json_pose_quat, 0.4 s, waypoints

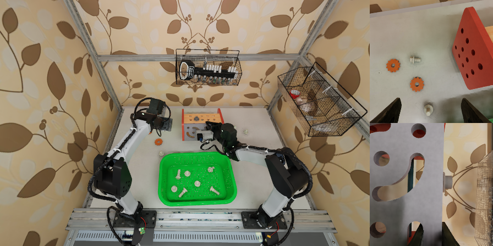R 450 -60 175, 85 47 -23, 24 3 97, 20. L 428 192 202, 57 -10 -82, -18 -98 0, 79. Camera -112 57 875, 63 2 -77, 1 -100 -1
{"right": {"position": [0.450, -0.060, 0.175], "rotation": [0.291, 0.430, 0.655, 0.549], "gripper": 0.020}, "left": {"position": [0.428, 0.192, 0.202], "rotation": [0.027, 0.950, -0.085, 0.300], "gripper": 0.079}}

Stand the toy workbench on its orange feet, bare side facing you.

{"right": {"position": [0.453, -0.059, 0.195], "rotation": [0.304, 0.415, 0.639, 0.572], "gripper": 0.000}, "left": {"position": [0.427, 0.193, 0.202], "rotation": [0.026, 0.951, -0.083, 0.297], "gripper": 0.080}}
